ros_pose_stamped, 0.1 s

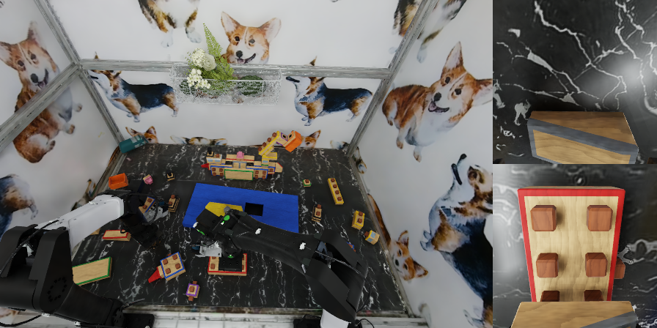R 183 -15 73, 1 2 -100, 100 -1 1, 63. L 257 290 39, -1 0 -100, -52 -85 0, 85. Camera -49 -51 803, 65 0 -76, 2 -100 2
right_pose: {position: {x: 0.1828, y: -0.0150, z: 0.0728}, orientation: {x: -0.709, y: -0.705, z: -0.010, w: 0.002}}
right_gripper: {position: 0.0630}
left_pose: {position: {x: 0.2565, y: 0.2902, z: 0.0390}, orientation: {x: -0.963, y: 0.270, z: 0.004, w: 0.001}}
left_gripper: {position: 0.0852}

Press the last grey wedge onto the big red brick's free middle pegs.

right_pose: {position: {x: 0.1791, y: -0.0205, z: 0.0620}, orientation: {x: -0.707, y: -0.708, z: 0.001, w: -0.004}}
right_gripper: {position: 0.0218}
left_pose: {position: {x: 0.2551, y: 0.2900, z: 0.0252}, orientation: {x: -0.961, y: 0.277, z: 0.003, w: -0.001}}
left_gripper: {position: 0.0860}
